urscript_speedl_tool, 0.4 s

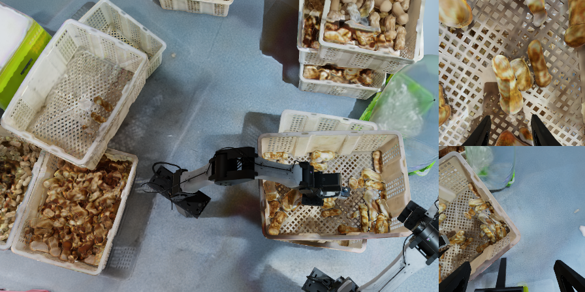R 575 1529 239, 27 89 37, 81 -1 -58, 94. L 329 1812 364, 32 95 -4, -14 1 -99, 46. Camera 2209, 0 96 29, 100 0 0

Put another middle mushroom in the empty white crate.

speedl(in_tool([0.000, 0.000, 0.000, 0.00, 0.00, 0.00]), a=5) # right
rq_move(0) # right
speedl(in_tool([0.000, 0.001, 0.026, 0.00, 0.00, 0.00]), a=5) # left
rq_move(130) # left
